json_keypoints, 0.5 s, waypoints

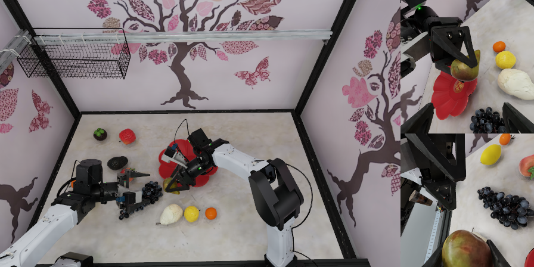R 254 43 151, -36 82 -44, 81 4 -59, 47. L 235 119 172, 28 -88 -38, -78 3 -63, 82. Camera -124 -58 889, 64 -1 -77, -2 -100 0
{"right": {"points": [297.6, -55.8, 203.7, 227.1, 41.6, 170.7, 281.5, 44.2, 131.0]}, "left": {"points": [202.0, 224.5, 217.4, 195.5, 120.2, 139.4, 274.9, 117.2, 203.6]}}

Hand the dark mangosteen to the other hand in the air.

{"right": {"points": [363.2, -151.6, 222.3, 322.7, -54.0, 161.5, 362.0, -57.3, 145.0]}, "left": {"points": [266.3, 296.8, 203.8, 294.3, 193.7, 128.6, 378.2, 241.7, 165.0]}}
